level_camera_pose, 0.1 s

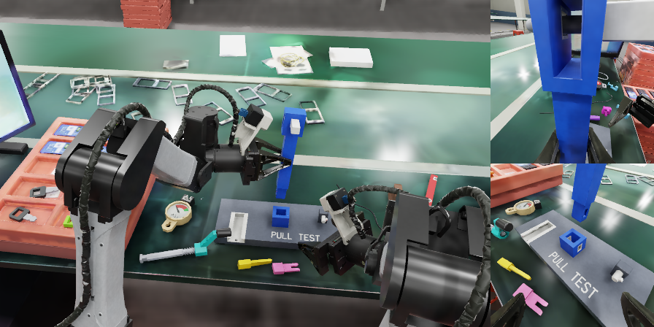R 148 651 555, -58 42 70, 77 -1 64, 93. L 78 553 671, 98 12 14, 15 -11 -98, 27. Camera 730, 0 64 76, 100 0 0
R537663389442542570577499564093 L519638418598512514515489402027

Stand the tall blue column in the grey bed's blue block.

L517636411600502508508500400000
